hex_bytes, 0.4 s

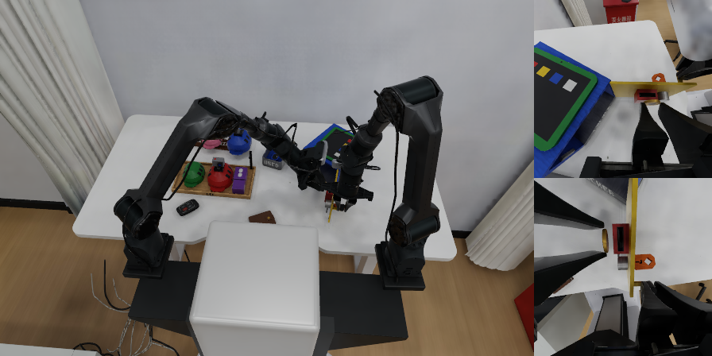R 222 872 669, -1 100 1, 97 1 -25, 14. L 165 869 754, 66 73 -17, -23 -2 -97, 25. Camera 983, 0 74 67, 100 0 0

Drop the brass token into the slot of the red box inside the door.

800800800800800800ED38177F8818802821807DB5
